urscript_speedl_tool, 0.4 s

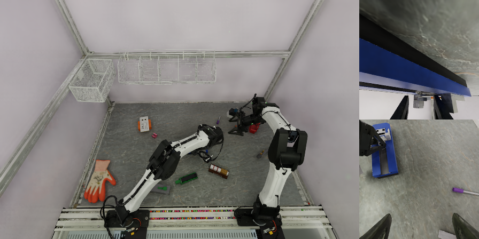R 286 753 556, -68 71 17, 23 -2 97, 83. L 55 834 474, -39 83 40, -70 2 -72, 32. Camera 881, -1 78 63, 100 1 0

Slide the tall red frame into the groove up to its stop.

speedl(in_tool([-0.041, 0.039, -0.024, -0.33, -0.08, 0.42]), a=5) # right
rq_move(63) # right
speedl(in_tool([0.003, 0.008, -0.079, 0.00, 0.08, -0.08]), a=5) # left
rq_move(160) # left
